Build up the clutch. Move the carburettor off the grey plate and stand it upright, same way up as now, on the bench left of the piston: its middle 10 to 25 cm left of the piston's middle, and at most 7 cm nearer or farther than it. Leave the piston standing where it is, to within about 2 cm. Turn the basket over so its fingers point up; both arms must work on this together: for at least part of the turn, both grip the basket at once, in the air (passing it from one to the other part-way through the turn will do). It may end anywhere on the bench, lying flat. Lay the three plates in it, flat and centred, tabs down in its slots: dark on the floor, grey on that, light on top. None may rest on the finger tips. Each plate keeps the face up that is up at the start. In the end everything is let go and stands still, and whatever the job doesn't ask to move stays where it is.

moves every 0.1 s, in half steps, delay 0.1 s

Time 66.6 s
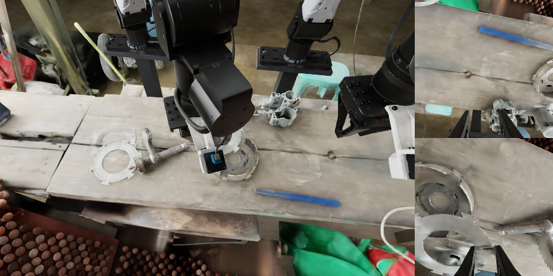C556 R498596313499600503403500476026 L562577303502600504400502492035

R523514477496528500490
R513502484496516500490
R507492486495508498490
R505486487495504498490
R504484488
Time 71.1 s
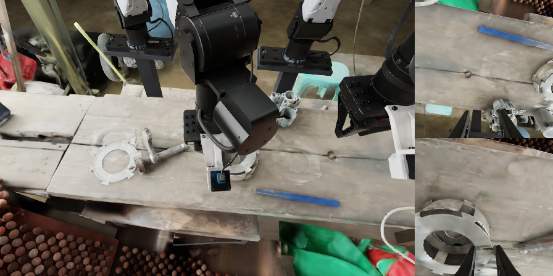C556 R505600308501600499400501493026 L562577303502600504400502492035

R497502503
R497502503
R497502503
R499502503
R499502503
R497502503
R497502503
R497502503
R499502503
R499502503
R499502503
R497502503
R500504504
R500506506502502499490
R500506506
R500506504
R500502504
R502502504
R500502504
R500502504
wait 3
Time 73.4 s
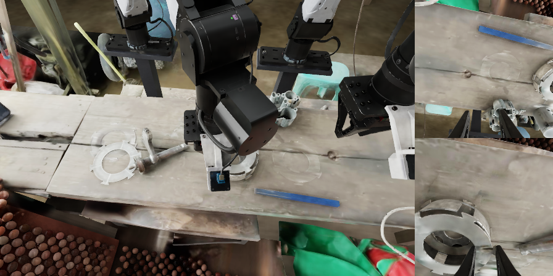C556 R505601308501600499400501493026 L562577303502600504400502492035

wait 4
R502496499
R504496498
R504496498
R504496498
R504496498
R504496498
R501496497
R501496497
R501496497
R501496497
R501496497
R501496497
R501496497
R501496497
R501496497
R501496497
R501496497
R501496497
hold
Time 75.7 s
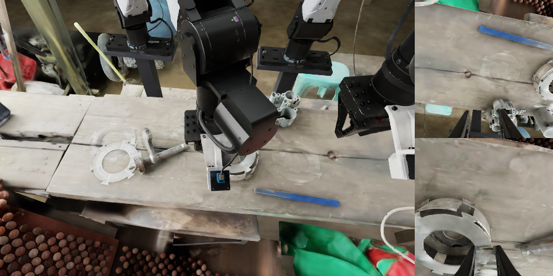C556 R505601309500600500400500494026 L562577303502600504400502492035

hold
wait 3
R501506497
R503510497
R504512494
R506514493
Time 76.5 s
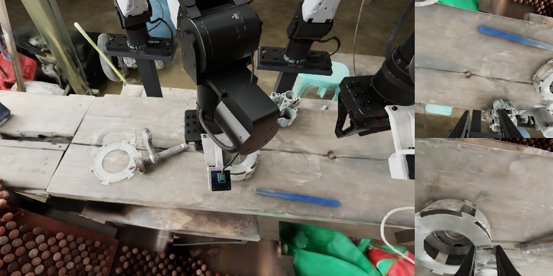C556 R505601308501600499400501494026 L562577303502600504400502492035

R507514491
R507514491
R506512493
R504512494
R504512494
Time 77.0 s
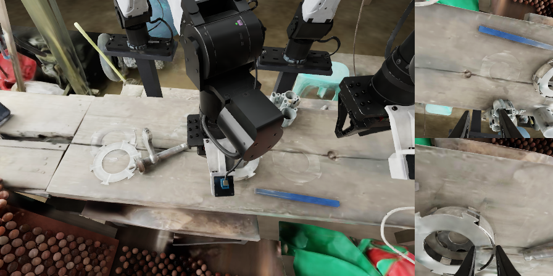C556 R507602306501600499400501494026 L562577303502600504400502492035

R504514494
R501514497
R500514500
R498514501
R498514501
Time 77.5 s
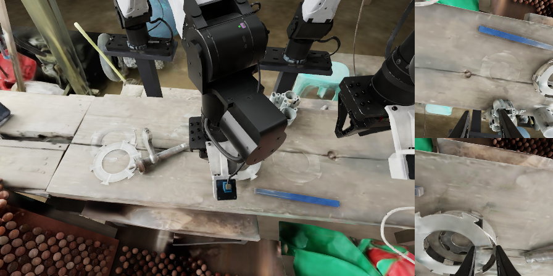C556 R507602305502600499400502494026 L562577303502600504400502492035

R498514501
R498514501
R498514501
R498514501
R498512501
R499512503
R499512503
R499512503
R499512503
R499512503
R497512503
R497512503
R497512503
R498512505
R497512503
R498512505
R498512505
R497512503
R498512505
R498512505
R498512505
R498486505
R496460506
R484454518500496500490
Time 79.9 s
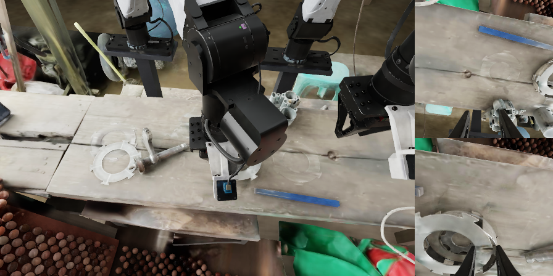C556 R507602305501600499400501494026 L562577303502600504400502492035

R470452528
R464452534497494499490
R468448526497494499490
R476454514492494497490
R478460509491496495490
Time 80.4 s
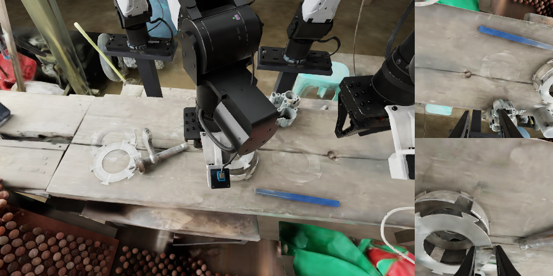C556 R504601311499600503400500492026 L562577303502600504400502492035

R477462507491496495490
R489464494489498494490
R496468486487500495490
R500472485490500496490
R502476484490502496490
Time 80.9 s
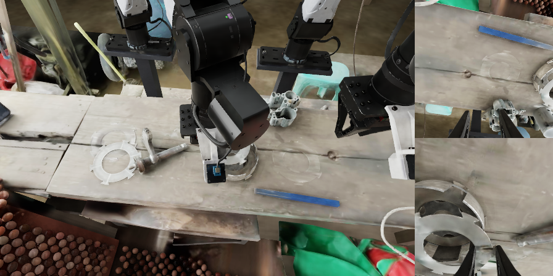C556 R503601313499600504400500491026 L562577303502600504400502492035

R501478487490502498490
R498476486490502498490
R495476489492502497490
R495476489492502497490
R494478490493502499490
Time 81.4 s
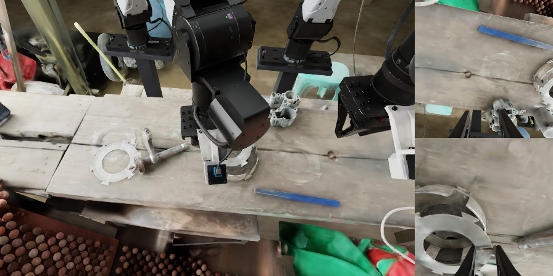C556 R503602312500600502400500491026 L562577303502600504400502492035

R494476492493500499490
R494476492493500499490
R494476492493502499490
R494476492493502499490
R494476492493502499490
R494476492493502499490
R494476492493500499490
R494478492495500498490
R495478493
R498478494
R498478494
R498478494
R498478494
R498478494
R498478494
R498480494
R497484497
R497494499
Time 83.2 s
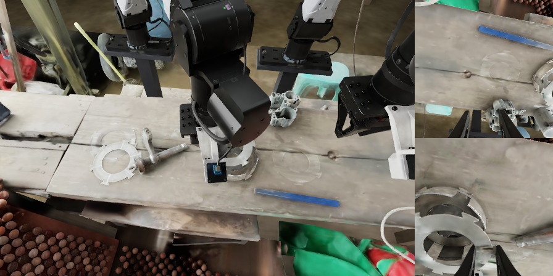C556 R503599311501600500400501491026 L562577303502600504400502492035

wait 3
R501504497
R504506494501502502490
R505508491
R508512488
R510518487
R507526491504504505490
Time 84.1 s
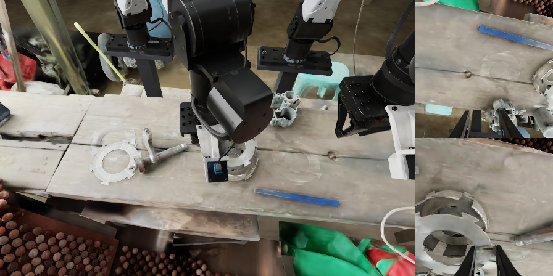C556 R504597309502600497400502491026 L562577303502600504400502492035

R505530496507504506490
R502534504507504506490
R500532506507502506490
R500530504506502504490
R500530504506502504490
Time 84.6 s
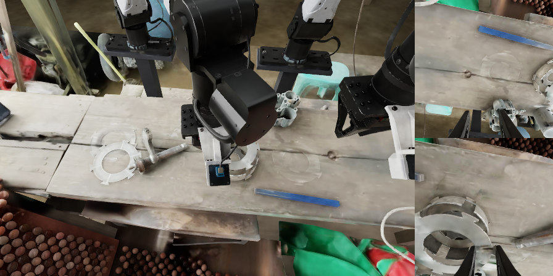C556 R504597308502600497400502492026 L562577303502600504400502492035

R500530504506502504490
R502530506506502504490
R502530506506502504490
R502530506506502504490
R502530506506502504490
R502528506506502504490
R500526504506502504490
R499518503
R501510502
R500508500
R500508500
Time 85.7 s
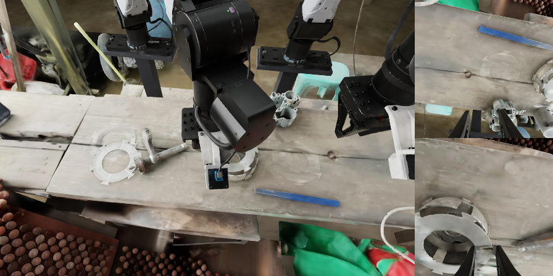C556 R504600308501600499400501493026 L562577303502600504400502492035

R503508501
R503508501
R500508500
R500508500
R500508500
R501508502
R503508501
R500508500
R500508500
R502506499
R502506499
R504510500
R507512501503500501490
R507510501
R507508501
R507504501
R507502501
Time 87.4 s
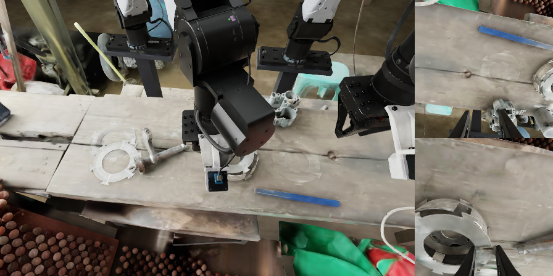C556 R504601308500600500400500494026 L562577303502600504400502492035

R509502501
R507502501
R507502501
R507502501
R507502501
R507502501
R507502501
R507502501
R507502501
R505502502
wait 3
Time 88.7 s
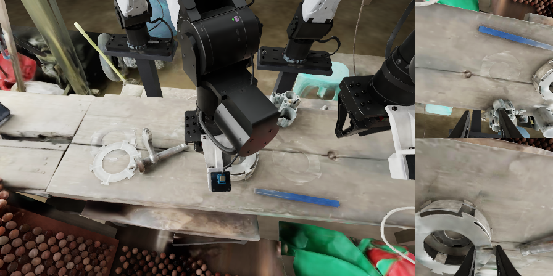C556 R505601308500600500400500493026 L562577303502600504400502492035

R501502502
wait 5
R502504499
R503508497
R504508494
R506508493
R505510491
R505510491
R505506491
R506502489
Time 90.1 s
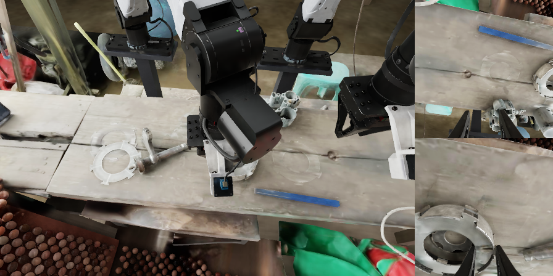C556 R506603308500600501400500493026 L562577303502600504400502492035

R507500486
R508500484
R507500486
R505500491
R504498494
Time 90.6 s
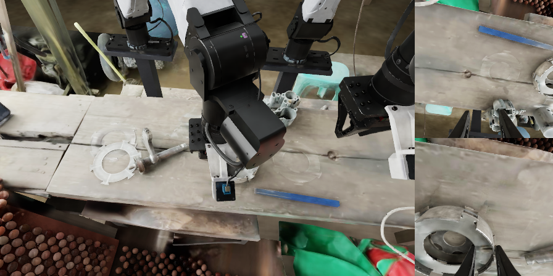C556 R507604306499600502400500493026 L562577303502600504400502492035

R504498494
R504498494
R502498495
R501498493
R501498493
R501498493
R501498493
R502498495
R502500495
R502498495
R502498495
R500498496
R500498496
R500500496
R500500496
R501500497
R500500496
R500500496
R500500496
R500500496
R501500497
R500500496
R497502503
R494504507499500498490
R491508515502500499490
R486504519
R485498521503500501490
R483494527
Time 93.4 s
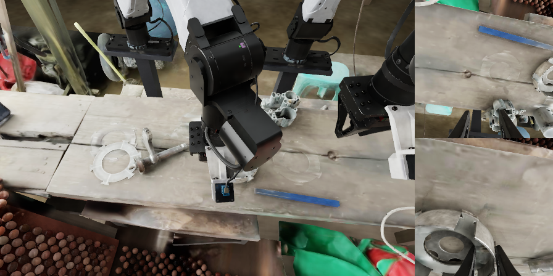C556 R507607307500600501400500493026 L562577303502600504400502492035

R478494531507500501490
R474496537509500505490
R477500533510500504490
R478504531509500505490
R477504529509500505490
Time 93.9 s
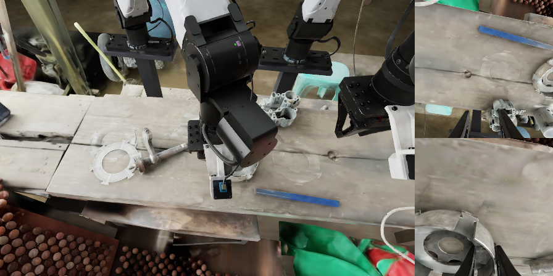C556 R506607308501600500400501494026 L562577303502600504400502492035

R477504529509500505490
R477504529511500506490
R477504529511500506490
R477504529511500506490
R477504529511498506490
R477504529511498506490
R477504529511498506490
R477504529511498506490
R478504531511498506490
R480504530511498506490
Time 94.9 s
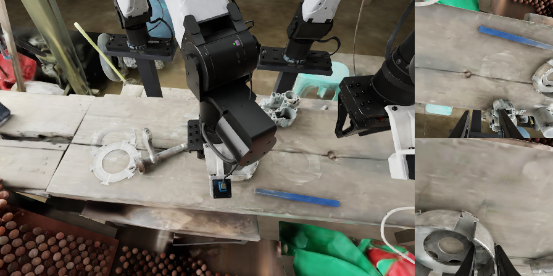C556 R506607308501600500400501494026 L562577303502600504400502492035

R482504525509498505490
R484504524509498505490
R483504522509498505490
R485502521509500505490
R485504521509500505490
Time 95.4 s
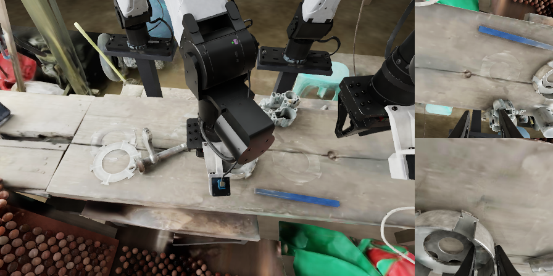C556 R506607309501600500400501493026 L562577303502600504400502492035

R485504521509498505490
R485504521509498505490
R485504521509498505490
R485504521509500505490
R485504521509500505490
R485504521509500505490
R486504519509500505514
R486504519509500505510
R488502518509500505507
R493502514505498502500
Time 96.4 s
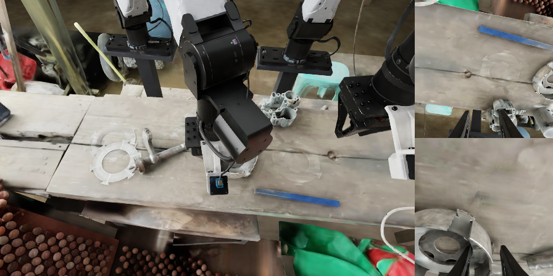C556 R505607310500600501400500493036 L562577303502600504400502492035

R495502513505500502500
R494502511
R494502511
R494502511
R494502511
R495502513
R494502511
R494502511
R494502511
R496502510
R496502510
R496496510
R496492510
R496476510
R498460505
R501418497
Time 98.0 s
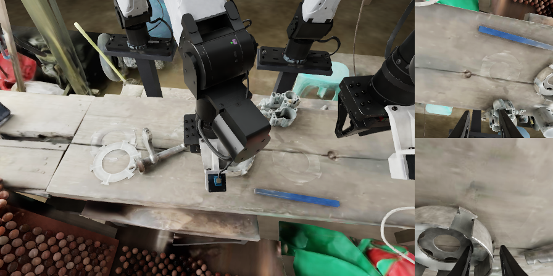C556 R503607313498600506400498493035 L562577303502600504400502492035

R506378489494500496500
R495358478491498493500
R480358478489496494500
R425396477491490495500
R379434475491484495500
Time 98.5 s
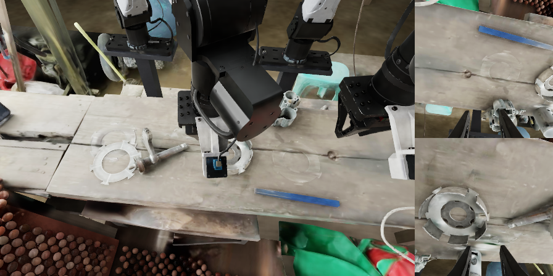C556 R501590312497600507400498492035 L562577303502600504400502492035

R346462469491478495500
R339474463488474496500
R348478453482468494500
R353480449480464493500
R360500446478464494504
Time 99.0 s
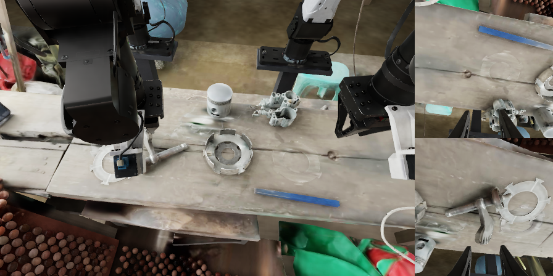C556 R469586311498599511401500485035 L562577303502600504400502492035

R367520445477466497500
R395554451478470498500
R418578448478474498500
R452574448478480498500
R478564446480486500500
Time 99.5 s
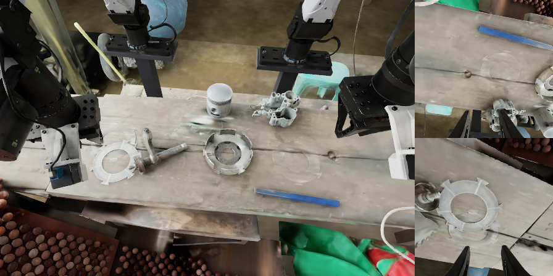C556 R444595309500600509404502472039 L562577303502600504400502492035

R494544448480490500500
R498528453483494501500
R498516460483496501500
R500510463485498500500
R500510468487498501500
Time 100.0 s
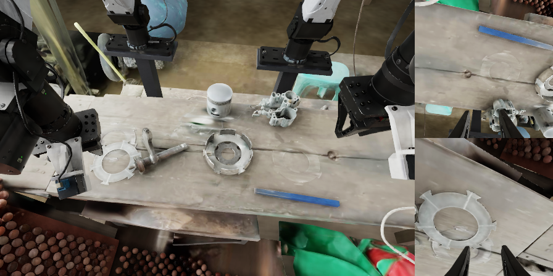C556 R442602307499600506405501467039 L562577303502600504400502492035

R500506468489500500500
R500504468489500500500
R500504470489500500500
R500504470489500500500
R500504470489500500500
R500504468489500500500
R500504470489500500500
R499502472491500499500
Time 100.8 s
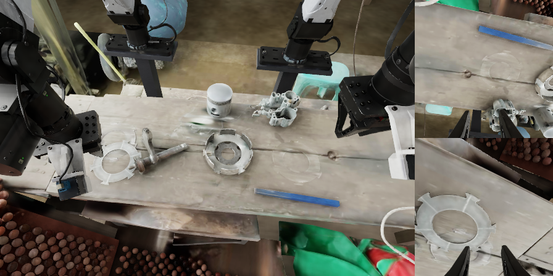C556 R442603306499600505406501467039 L562577303502600504400502492035

R500500474491500499500
R500500474491500499500
R500500474491500499500
R500500474491500499500
R500500474491500499500
R500500474491500499500
R499498477491500499500
R499496483493500499500
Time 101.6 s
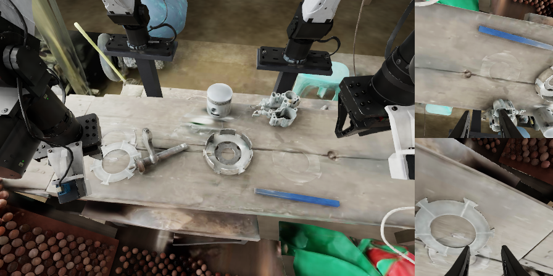C556 R442604305499600503406500467039 L562577303502600504400502492035

R502496488
R501496493
R502496495
R502496495
R502496495
R502496495
R502502495
R503508497
R504510498
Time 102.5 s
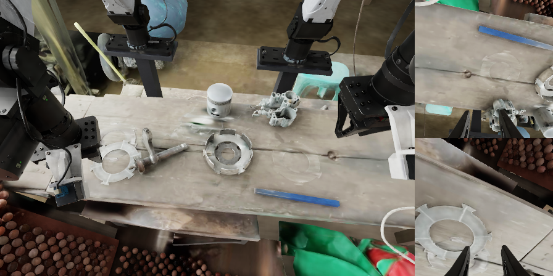C556 R442603303499600501406500467039 L562577303502600504400502492035

R503516501
R503522507
R504524509
R504526514
R504528514
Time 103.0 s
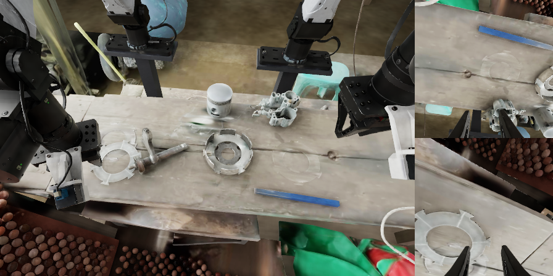C556 R442605302499600499406499467039 L562577303502600504400502492035

R504524514
R505524511
R504524509
R503526512
R504528514
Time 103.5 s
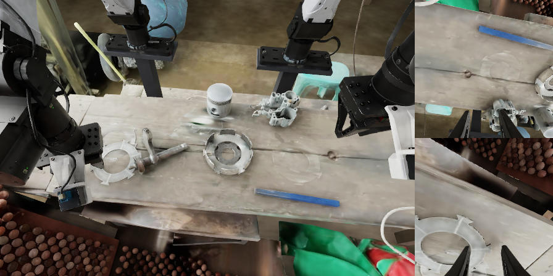C556 R442607302499600499406499467039 L562577303502600504400502492035

R504530514
R504534516
R504538516
R500500500500500500500
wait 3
R500502500500500500479
R500502500500500500479
R500502500500500500488
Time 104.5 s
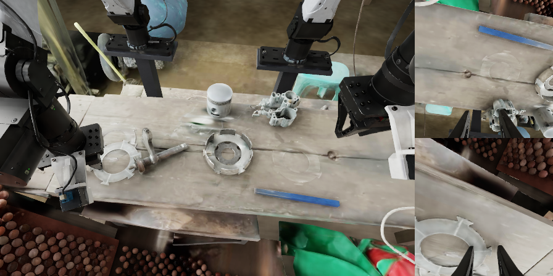C556 R442608302499600499406499467024 L562577303502600504400502492035

hold
hold
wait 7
R500486504500500500512
R500468506500500500512
R504448514500500500517
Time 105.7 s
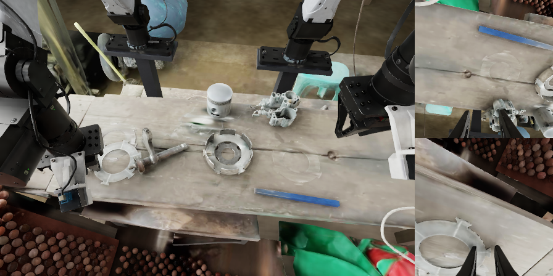C556 R442608301499600498406498467026 L562577303502600504400502492035

R508426518500500500511
R505442511498500501506
R504464505
R504484500494500500500
R504494500
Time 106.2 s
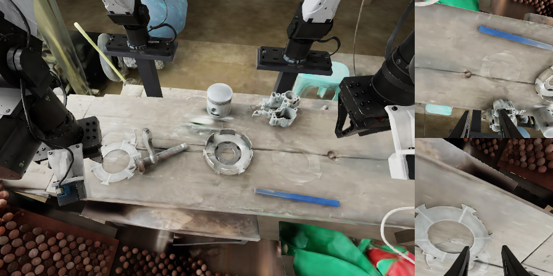C556 R442605304499600501406499467040 L562577303502600504400502492035

R504492500
R504488498
R504486500
R504486500
R504484500
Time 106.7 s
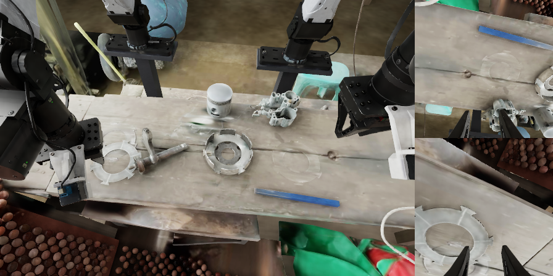C556 R442606304499600500406499467040 L562577303502600504400502492035

R504482498
R504482498
R504482498
R504482498
R504482498
R504482498
R504486498
R503492501
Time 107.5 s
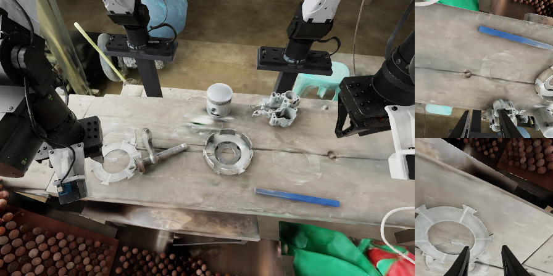C556 R442604304499600499406499467040 L562577303502600504400502492035

hold
hold
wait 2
R500504500
R500510500502502499500
R500514500
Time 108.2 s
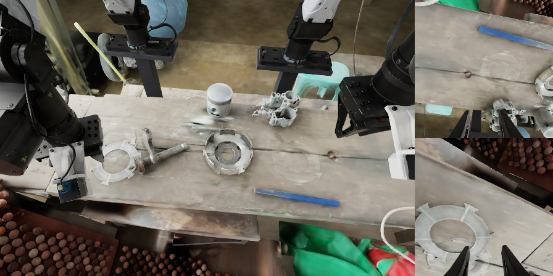C556 R443604304499600499406499466040 L562577303502600504400502492035

R502518499504502498500
R500524500
R501528502506502498500
R501534502506502498500
R502538504507502497500
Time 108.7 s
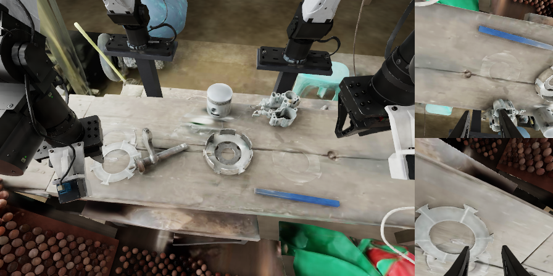C556 R442604303499600498406498466040 L562577303502600504400502492035

R502538504508502499500
R502544506508502499500
R502546506508502499500
R500542506508502499500
R500544506508502499500
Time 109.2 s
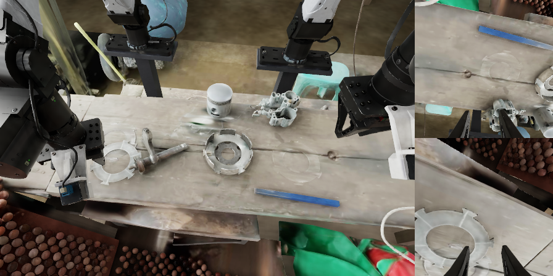C556 R443606303499600498406498467040 L562577303502600504400502492035

R500546506508502499500
R501548508508502499500
R501550508508502499500
R500544506507502497500
R501546508508502499500
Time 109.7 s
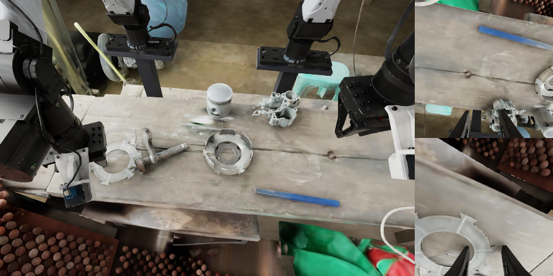C556 R443608303499600498406498467040 L562577303502600504400502492035

R501552508508502499500
R501552508508502499500
R501552508508502499478
R500500500500500500478
R500500500500500500488
R496502500500500500492
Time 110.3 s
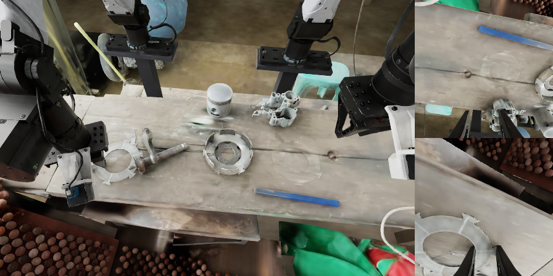C556 R444608303501600499406500466026 L562577303502600504400502492035

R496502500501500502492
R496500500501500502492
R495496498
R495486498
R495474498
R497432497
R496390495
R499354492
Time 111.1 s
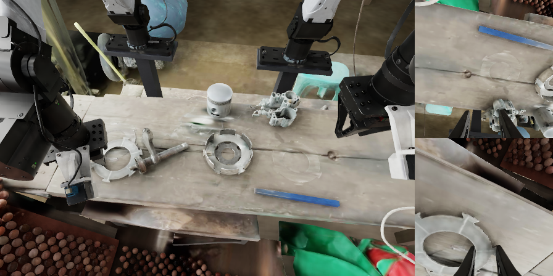C556 R443606304500600500406500466026 L562577303502600504400502492035

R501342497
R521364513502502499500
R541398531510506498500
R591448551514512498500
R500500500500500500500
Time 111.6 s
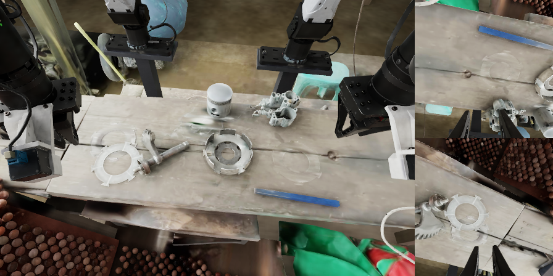C556 R447578301500600493406497466018 L562577303502600504400502492035

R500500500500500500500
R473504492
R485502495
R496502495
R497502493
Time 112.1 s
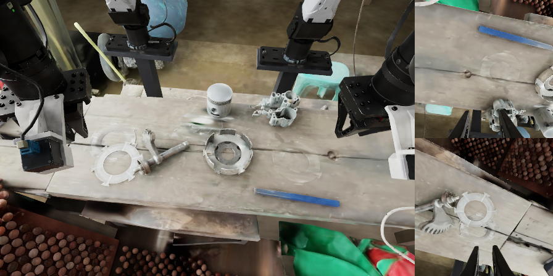C556 R450577302500600494406498467018 L562577303502600504400502492035

R490528491503502501500
R475584493509506501500
R460638502515508500500
R458648504518510501500
R464608498512508502500
R479556485
R486522482
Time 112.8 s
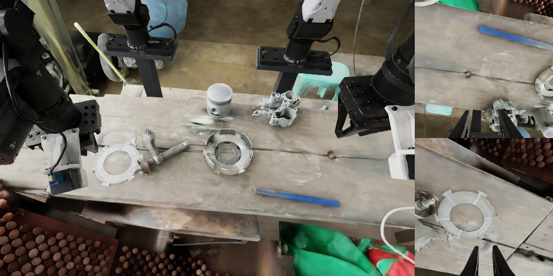C556 R446595305501600502404501471018 L562577303502600504400502492035

R488518488
R489518494
R490518496
R488518498
R489518500
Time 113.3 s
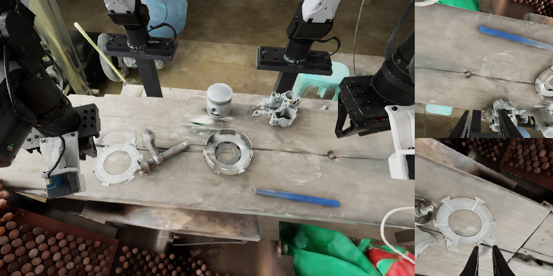C556 R446595303500600499404500471018 L562577303502600504400502492035

R489518500
R489518500
R489518500
R489518500
R489518500
R489518500
R489518500
R489518500
R489518500
R489516500
R491516499
R493510499
R495504498
R497504497
R497504497
R497504497
R497504497
R497504497
R497508497500500500522
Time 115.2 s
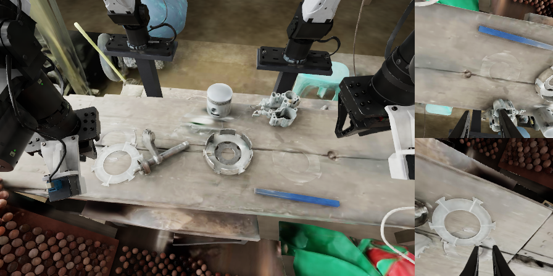C556 R445597303500600501404500471018 L562577303502600504400502492035

R497510497500500500522
R497522497498500501512
R500536500
R500538504
R500534504
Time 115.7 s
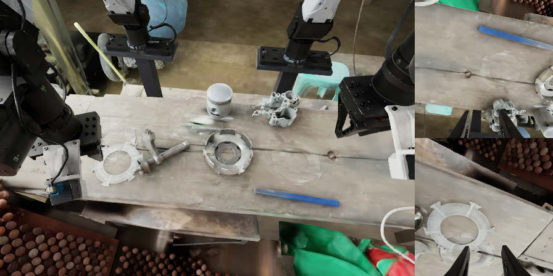C556 R444600303500600500404500471039 L562577303502600504400502492035

R500520500
R500510500
R501506502
R500506506
R500506506
